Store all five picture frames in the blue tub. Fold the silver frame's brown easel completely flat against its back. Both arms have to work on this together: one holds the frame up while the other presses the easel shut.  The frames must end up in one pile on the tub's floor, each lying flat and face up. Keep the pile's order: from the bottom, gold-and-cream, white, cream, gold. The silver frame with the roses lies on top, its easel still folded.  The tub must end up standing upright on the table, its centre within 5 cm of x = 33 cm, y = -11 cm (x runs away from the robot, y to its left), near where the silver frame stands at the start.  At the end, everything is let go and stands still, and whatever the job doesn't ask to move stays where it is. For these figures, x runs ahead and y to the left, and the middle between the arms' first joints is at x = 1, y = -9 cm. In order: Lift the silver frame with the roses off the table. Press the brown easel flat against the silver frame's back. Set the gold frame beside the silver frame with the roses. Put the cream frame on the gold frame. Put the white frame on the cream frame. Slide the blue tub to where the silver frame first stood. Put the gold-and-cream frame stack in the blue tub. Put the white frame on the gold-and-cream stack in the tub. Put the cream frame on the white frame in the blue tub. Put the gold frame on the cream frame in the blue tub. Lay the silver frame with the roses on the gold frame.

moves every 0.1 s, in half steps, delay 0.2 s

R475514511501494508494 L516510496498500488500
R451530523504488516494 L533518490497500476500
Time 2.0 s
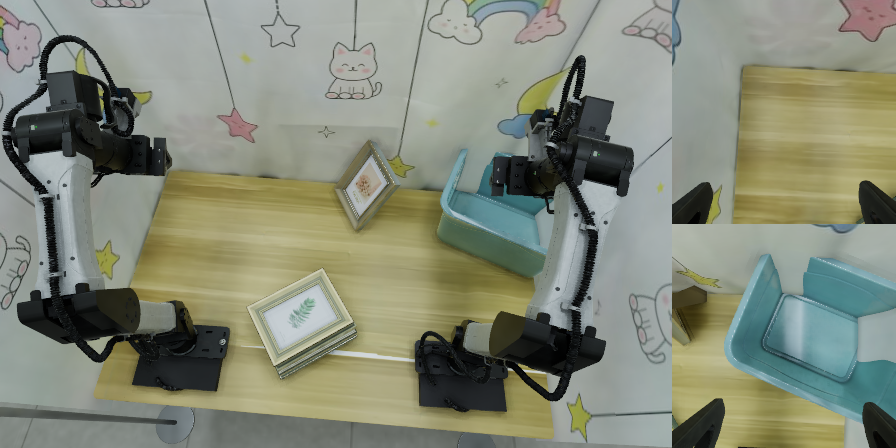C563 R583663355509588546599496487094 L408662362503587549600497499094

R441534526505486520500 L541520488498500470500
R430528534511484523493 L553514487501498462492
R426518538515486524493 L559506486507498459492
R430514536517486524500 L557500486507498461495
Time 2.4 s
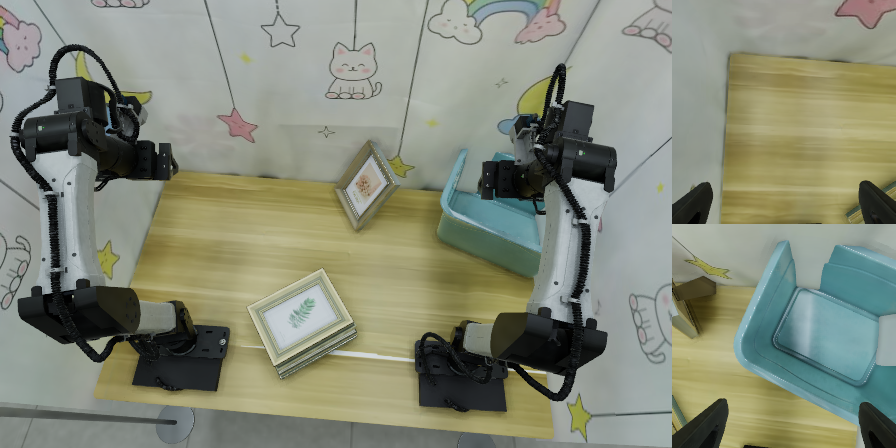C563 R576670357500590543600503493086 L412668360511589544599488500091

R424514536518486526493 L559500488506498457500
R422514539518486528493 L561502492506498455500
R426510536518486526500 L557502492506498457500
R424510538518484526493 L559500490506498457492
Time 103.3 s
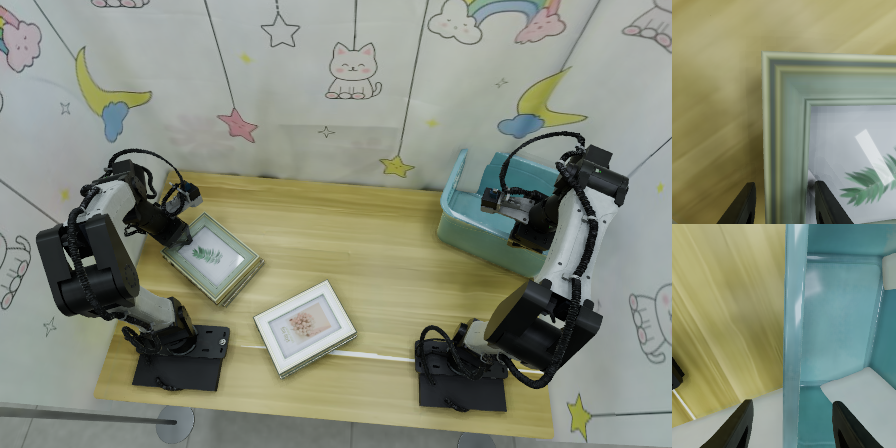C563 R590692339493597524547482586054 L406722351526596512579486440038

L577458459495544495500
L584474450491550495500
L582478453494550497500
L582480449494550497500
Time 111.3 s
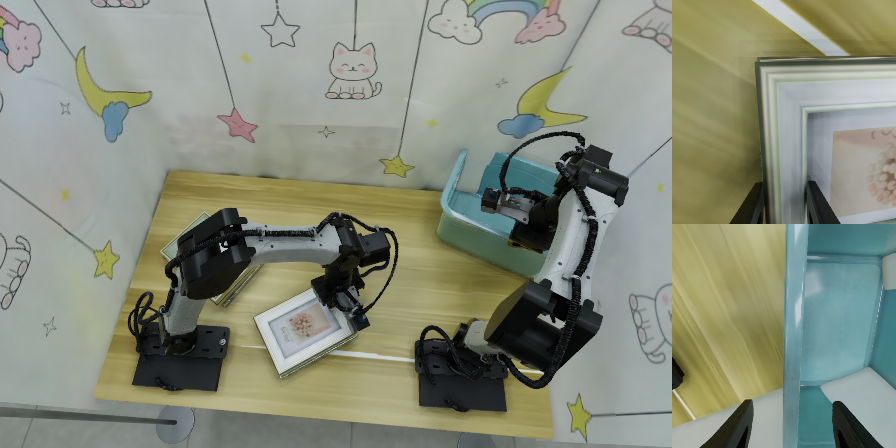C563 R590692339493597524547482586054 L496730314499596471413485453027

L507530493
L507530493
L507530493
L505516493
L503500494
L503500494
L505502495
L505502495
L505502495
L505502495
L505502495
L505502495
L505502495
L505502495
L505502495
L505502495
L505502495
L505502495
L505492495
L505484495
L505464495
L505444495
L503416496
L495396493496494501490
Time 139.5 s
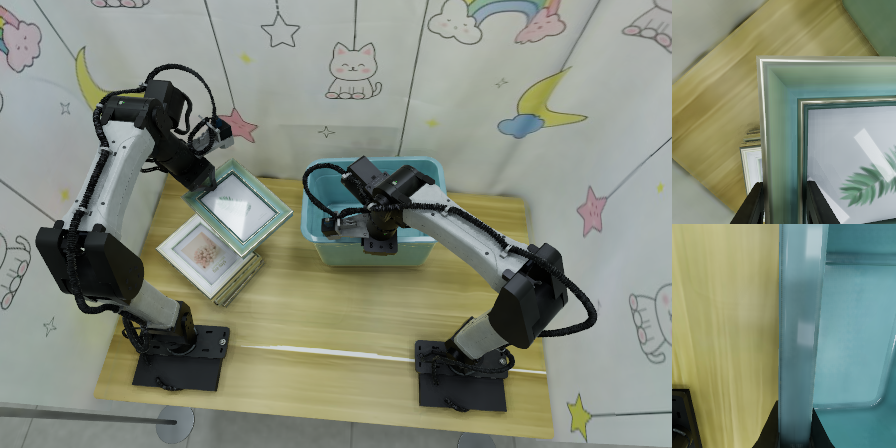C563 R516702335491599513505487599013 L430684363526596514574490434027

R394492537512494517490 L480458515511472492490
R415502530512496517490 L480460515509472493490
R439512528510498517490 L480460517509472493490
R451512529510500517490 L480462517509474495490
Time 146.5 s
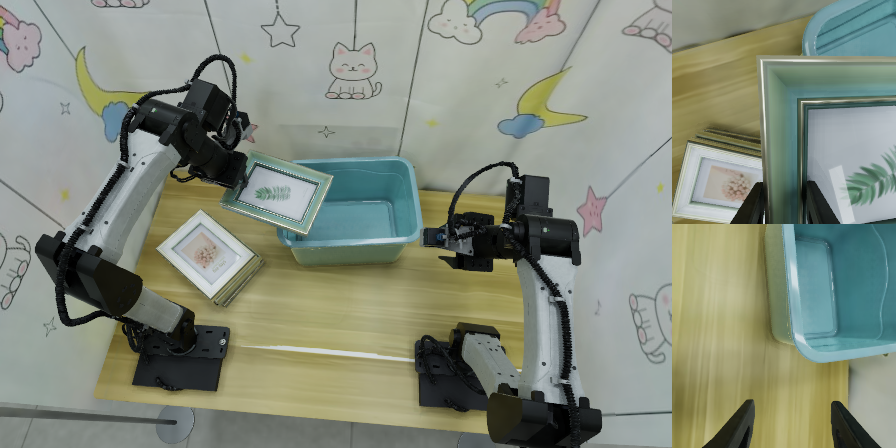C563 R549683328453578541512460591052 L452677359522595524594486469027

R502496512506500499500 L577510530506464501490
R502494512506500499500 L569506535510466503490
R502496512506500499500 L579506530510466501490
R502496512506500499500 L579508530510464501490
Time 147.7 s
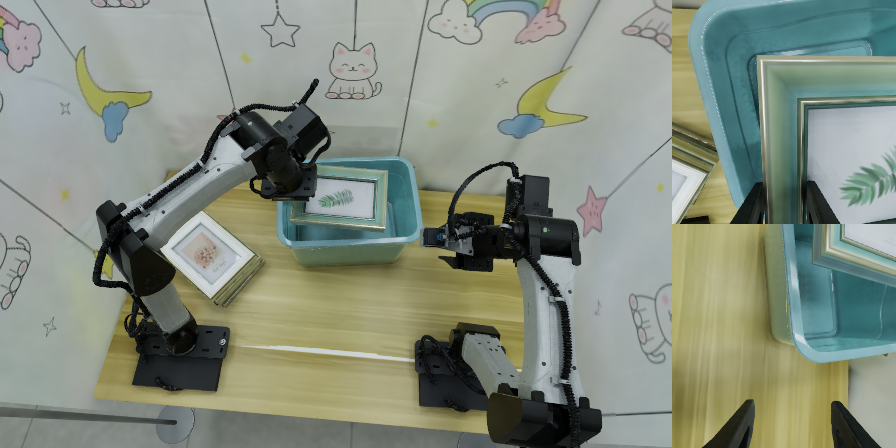C563 R549683328453578541512460591052 L483682355515596524599486495027

R502496512506500499500 L534584528507484505490
R502496512 L526586529506486503490
R501496510 L524588531510488501490
R501496510 L522582529510490501490
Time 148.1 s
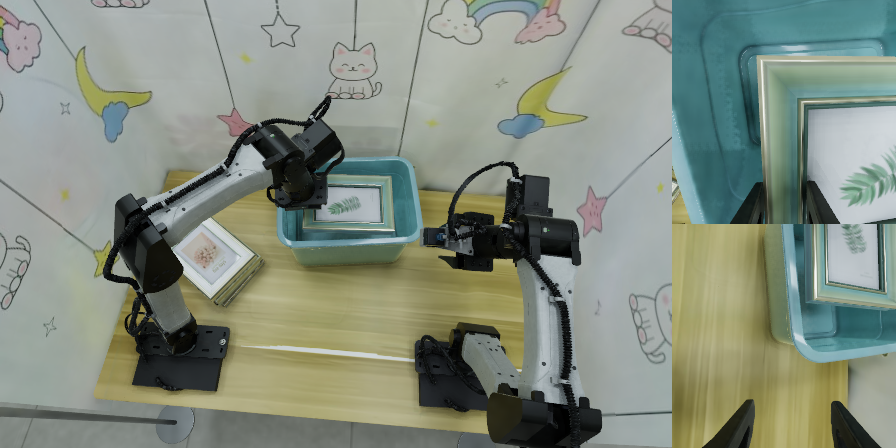C563 R549683328453578541512460591052 L487691355512597521599487501027

R501496510 L520586528510492501490
R501496510 L522590529510492499490
R501496510 L520582528510492501490
R501496510 L518590526510492501490
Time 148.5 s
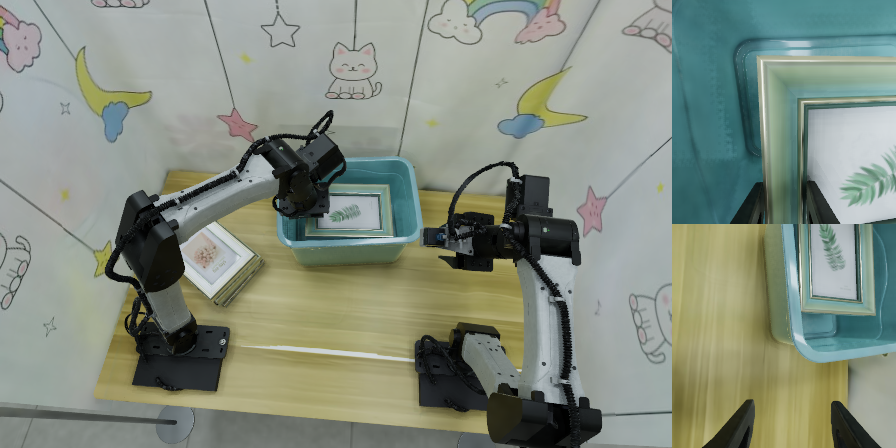C563 R549683329453578541512459591052 L488703355512597521599488502027

R501496508 L518596528512494500490
R501498504 L515584524510494501490
R501498504 L515586524510494501490
L516582526512494498490
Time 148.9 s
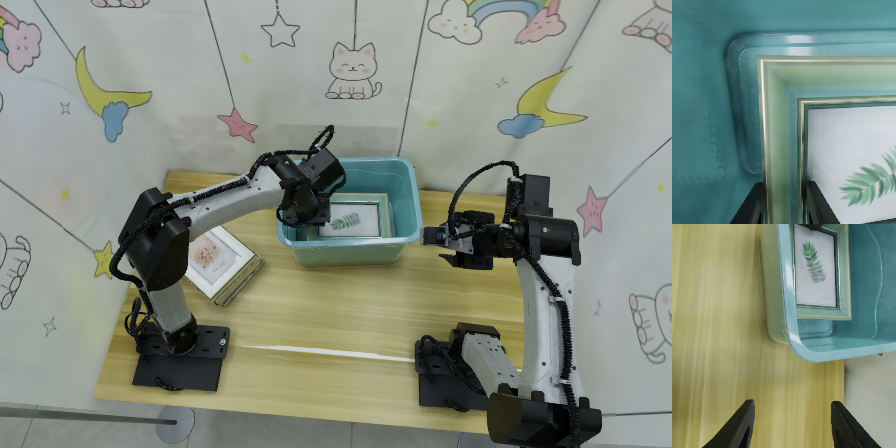C563 R549682329453577542512458590052 L488715355511597520599488503027

L513574524512494500490
L511572521510494501490
L513564520510494501490
L509560521510494501490
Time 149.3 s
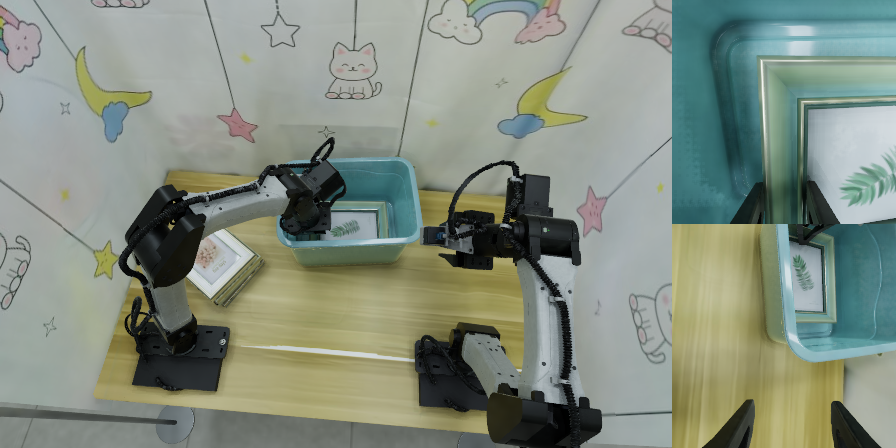C563 R549682330453577542512458590052 L489723356511597521599488503027

L509554519510494503490
L504552516508494503490
L504548516508494503490
L502546514508494503490
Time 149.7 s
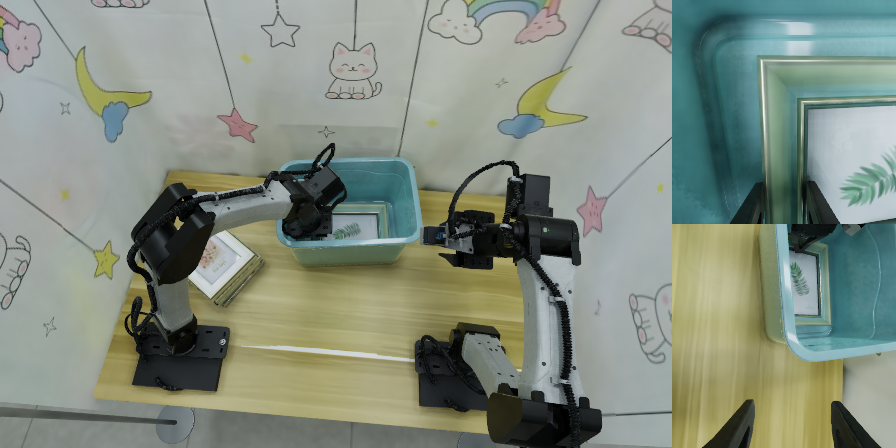C563 R549682330453577543512457590052 L489727356512597522599487503027

L502546514508494503490
L502546512507494505490
L502546512507494505490
L502542512507494505490
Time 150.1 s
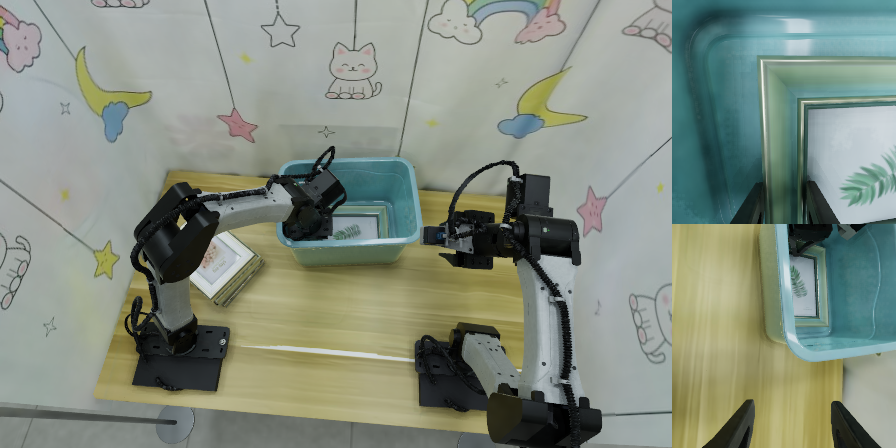C563 R549682330453577543512457590052 L490730356513597522599486503027

L500536512509494505490
L499532510509494505490
L497530510507494505490
L497530510507494505490
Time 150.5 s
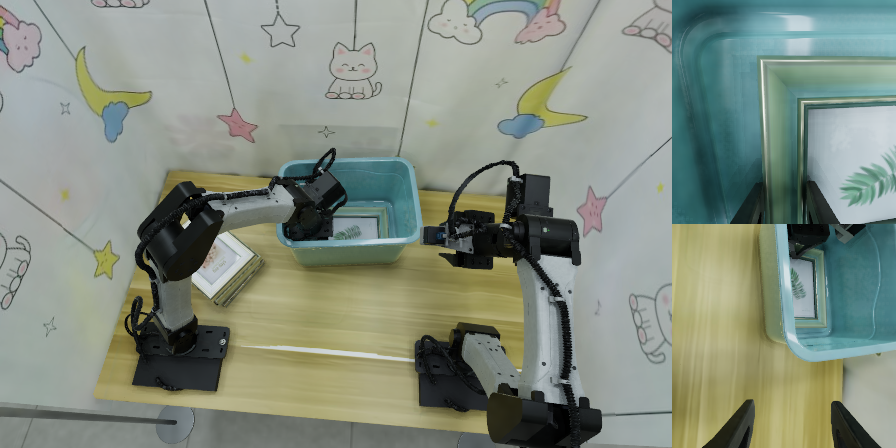C563 R549682330453577543512457590052 L490732357513597522599486503027

L497528510507494505490
L497528510507494505490
L497528510507494505490
L497528510507494505490
L497530510507494505490
L497528510507494505490
L497526508507494505490
L495522507505494505490
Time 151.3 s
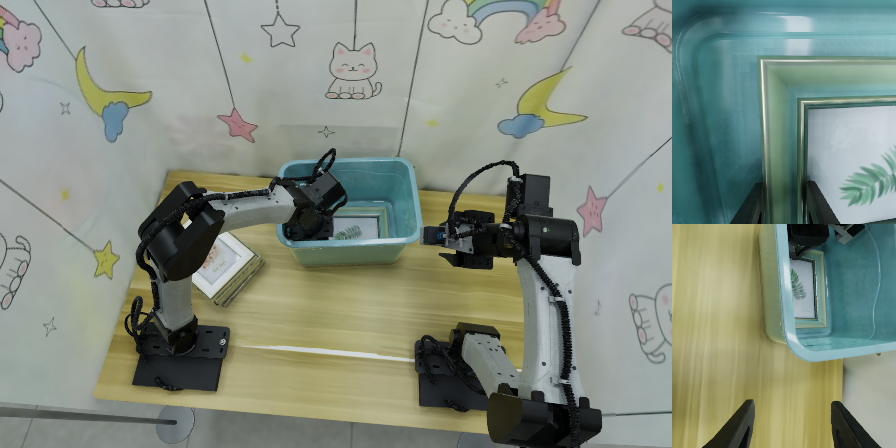C563 R549682330453577543512457590052 L490733357513597522599486503027

L495522507505494505490
L495522505505494505490
L495522505505494505490
L495522507505494505490
L495522505505496505490
L495522505505496505490
L495522507505496505490
L495522505505496505490
L495522505505496505490
L495520505505496505514
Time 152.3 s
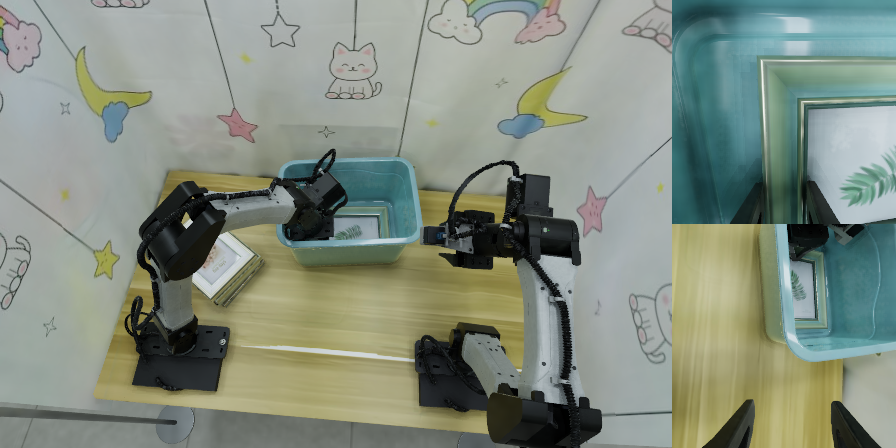C563 R549682330453577543512457590052 L491733357514596523599485503027

L495516505505496507511
L495514505505496507510
L492512503505496507500
L497474504505496507500
L503438504505496507500
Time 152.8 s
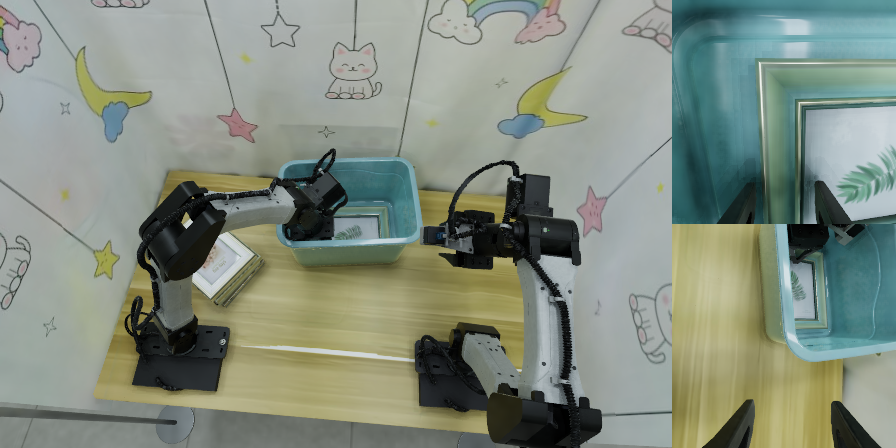C563 R549682330453577543512457590052 L491733357514596523599485503038

L507396505507496507500
L506366503509496507500
L500352498509494507500
L491352495510494511500
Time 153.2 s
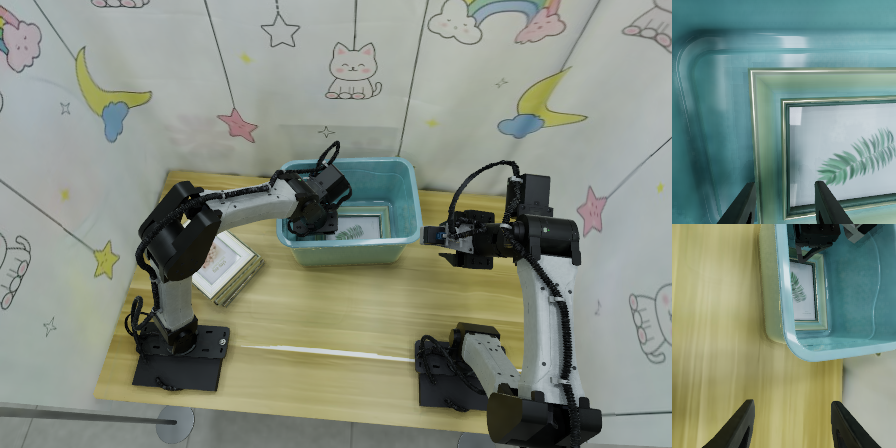C563 R549682330453577543512457590052 L494725359515596524599484503038

L485362490508494515500
L480370487506494517500
L454384486505498520500
L431400485505504520500
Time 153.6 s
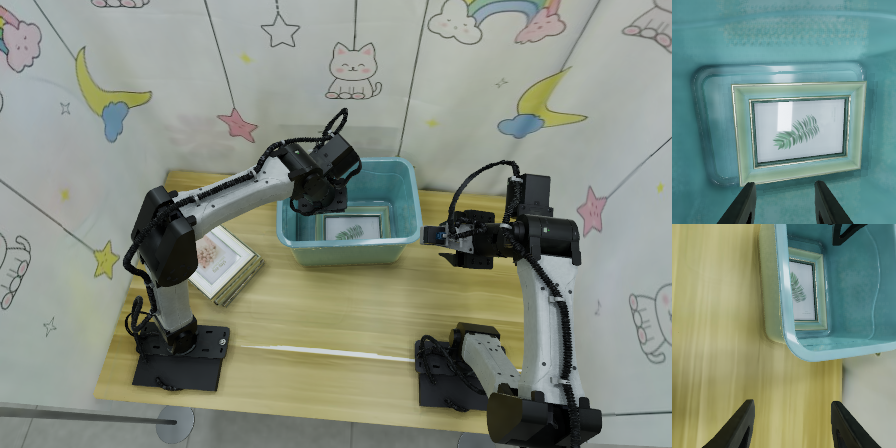C563 R549682330453577543512457590052 L499697360520593529598479501038

L399450483501512524500
L381476484503522522500
L377490488504526518500
L385504487502532516505
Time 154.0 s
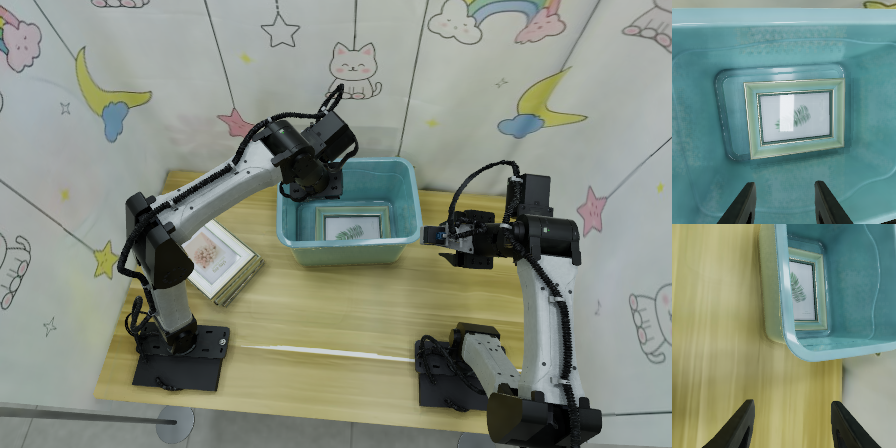C563 R549682330453577543512457590052 L491684359518594530598482497038

L399512487502536512505
L406518489502538512500
L408518490503538508500
L414512493505540505500
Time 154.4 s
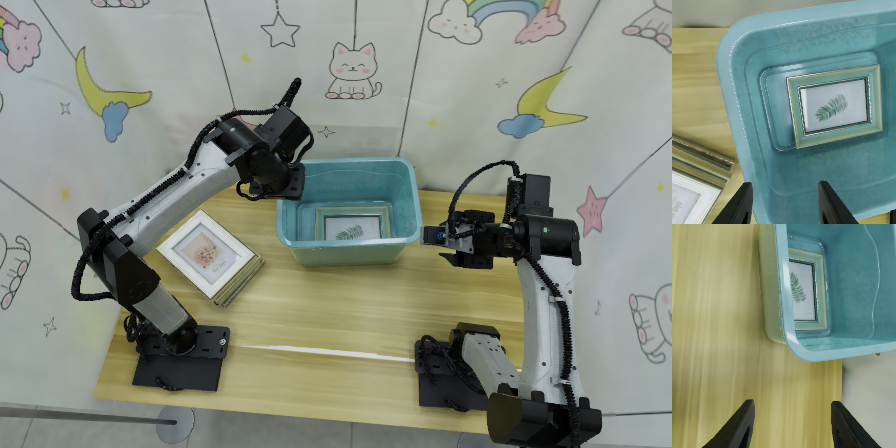C563 R549682330453577543512457590052 L474684357517594528598486487042

L416510493504540503500
L419510495504540503500
L418512493504542503500
L416516489503542506500
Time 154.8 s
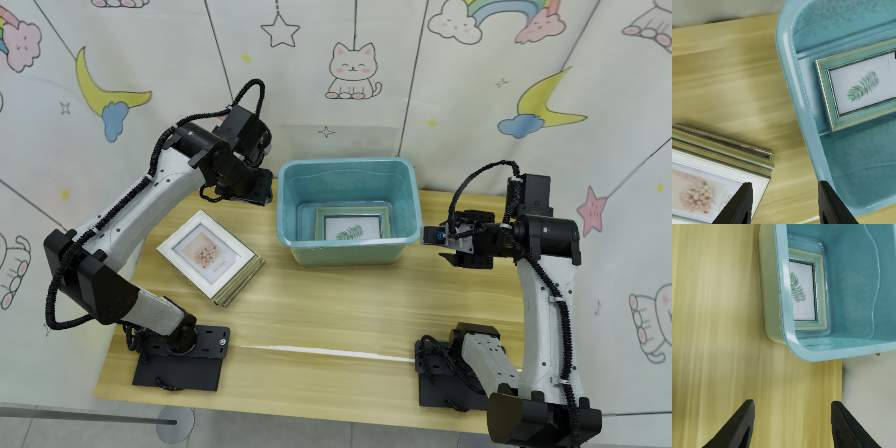C563 R549682330453577543512457590052 L457685356520595525595487473042

L415518485503544506506
L414518479501544506506
L414520475497546506500
L416526473495544507500
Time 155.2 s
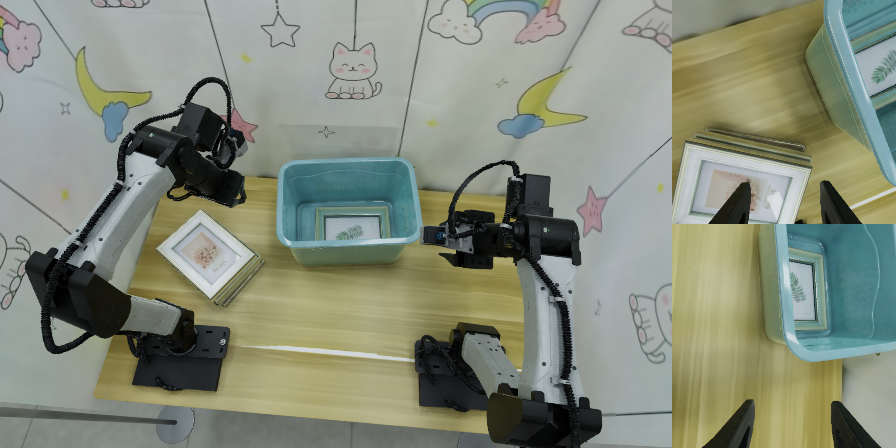C563 R549682330453577543512457590052 L442686356524594525591488459047

L419534471495544505500
L421540468493544505500
L427546467492536503500
L431552471490530501500
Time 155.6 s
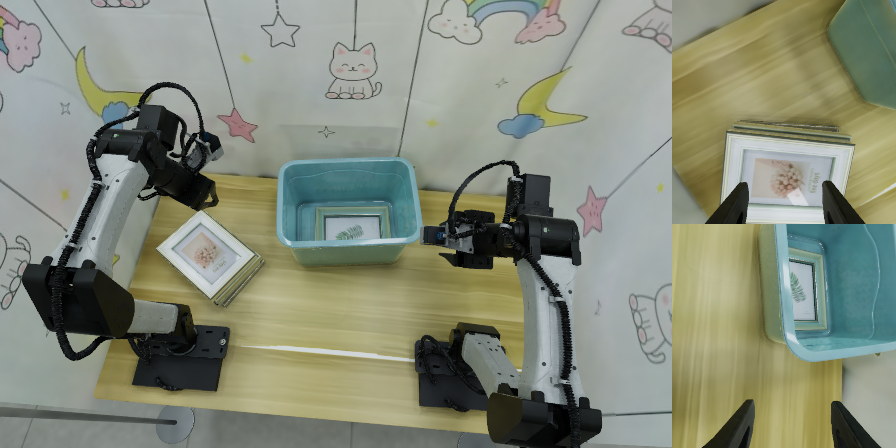C563 R549682330453577543512457590052 L426689356525594522584490447047

L442558472488522500500
L461548477488518500500
L471548482488516500500
L476546487490514497500
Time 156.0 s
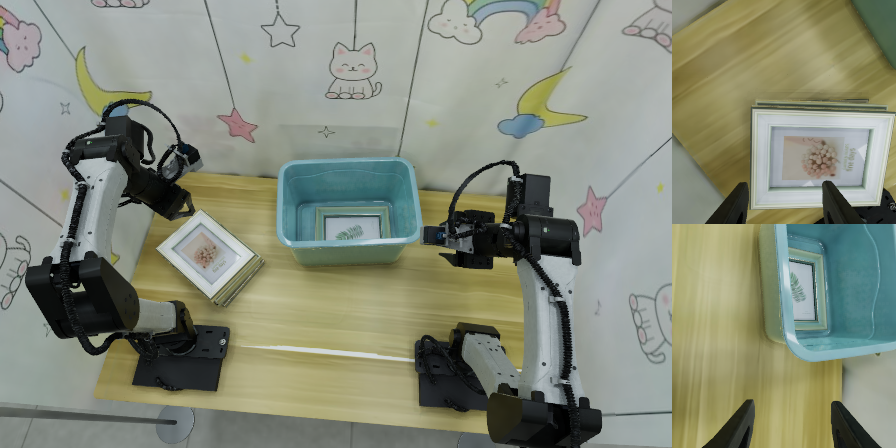C563 R549682330453577543512457590052 L415694354525595520581491442047

L474546487490510497500
L478544489490508497500
L485538492492508499500
L487534494492506497500
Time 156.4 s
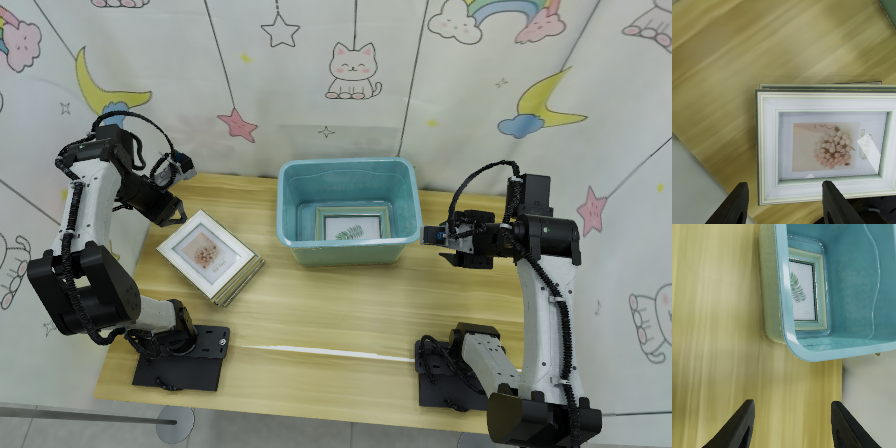C563 R549682330453577543512457590052 L410699352526595515579488440047

L489532493492504497500
L487532492492504497500
L490532489492504497500
L490532489492504497500
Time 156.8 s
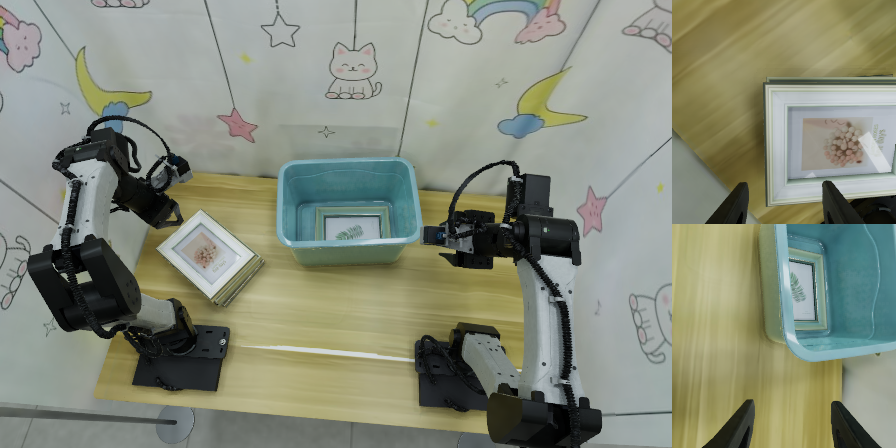C563 R549682330453577543512457590052 L407701353526595515578489439047

L495528491492504497500
L499524492492504497500
L503522492492504497500
L503520490492504497500
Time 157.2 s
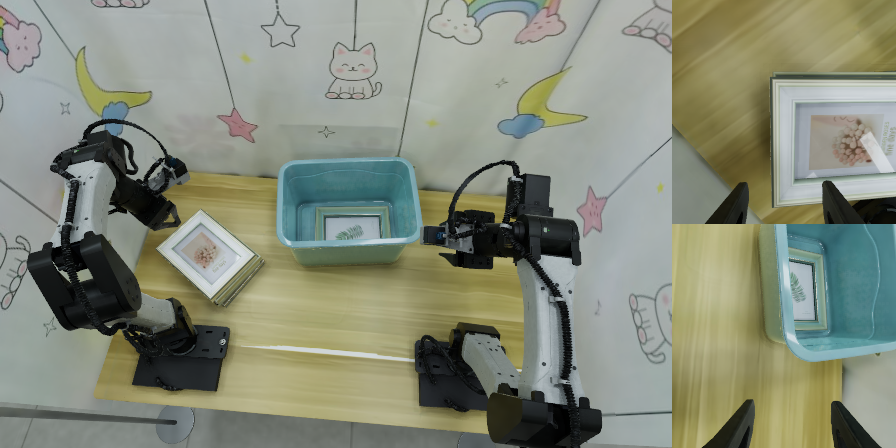C563 R549682330453577543512457590052 L405703353526595515578489439047

L503520490492504497500
L503520490492504497500
L503520490492502497500
L503520490492502497500
